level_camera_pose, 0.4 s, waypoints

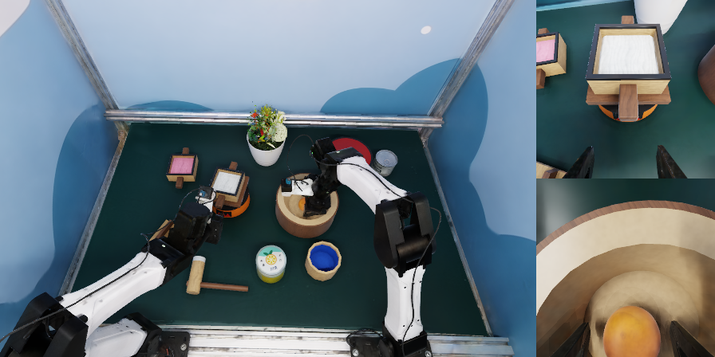R 123 835 472, -34 94 1, 3 0 100, 68. L -154 784 406, 18 61 77, 97 2 -24, 51. Camera 901, 1 83 56, 100 -1 0
R531709368466594501503500600068 L462696351518561577597502476051

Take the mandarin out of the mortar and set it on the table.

R531708368466594501502500600068 L462692353518558579597501477052
